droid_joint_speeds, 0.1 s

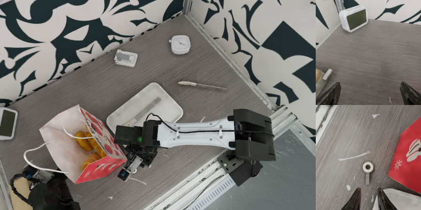R joints 52 112 80 -42 -26 -59, 204 69 68, -20 46 -87, 92 40 1, 27. L joints 5 92 21 46 -6 -4, 381 352 68, 89 17 -43, 20 -98 3, 92. Camera 157 0 756, 27 -17 -95, -55 -83 0

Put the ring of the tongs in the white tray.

[0.02, 0.11, -0.11, 0.26, 0.00, 0.02, 0.71, 0.00, 0.00, 0.00, 0.00, 0.00, 0.00, 0.00]
